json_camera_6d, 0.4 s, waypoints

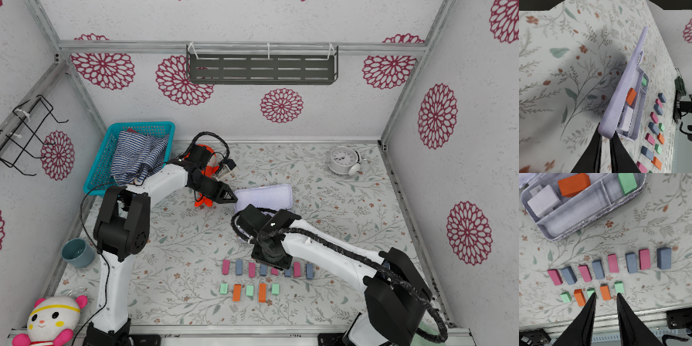R 33 244 805, -2 51 86, 95 27 -14, 29. L -88 90 972, 72 43 55, 54 15 -83, 11. Camera 875, 0 -63 -78
{"right": {"position": [0.033, 0.244, 0.805], "rotation": [0.307, -0.817, 0.488, 0.951, 0.275, -0.138], "gripper": 0.029}, "left": {"position": [-0.088, 0.090, 0.972], "rotation": [0.436, -0.892, 0.122, 0.539, 0.150, -0.829], "gripper": 0.011}}

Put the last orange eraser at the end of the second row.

{"right": {"position": [0.018, 0.185, 0.861], "rotation": [0.790, -0.431, 0.435, 0.607, 0.644, -0.465], "gripper": 0.029}, "left": {"position": [-0.088, 0.090, 0.972], "rotation": [0.436, -0.891, 0.123, 0.539, 0.150, -0.829], "gripper": 0.006}}
